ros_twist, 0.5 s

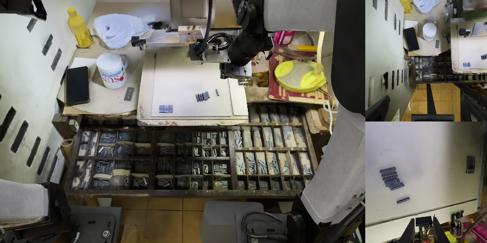R 398 -97 67, 32 27 -91, 94 1 33, 21. L 271 275 317, 47 0 -88, 1 -100 0, 92. Camera -88 -20 556, 55 4 -83, 4 -100 -2

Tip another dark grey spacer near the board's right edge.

right_twist: {linear: {x: 0.010, y: -0.030, z: -0.021}, angular: {x: 0.58, y: 0.01, z: -0.37}}
right_gripper: {position: 0.016}
left_twist: {linear: {x: 0.000, y: 0.000, z: 0.000}, angular: {x: 0.00, y: 0.00, z: 0.00}}
left_gripper: {position: 0.092}
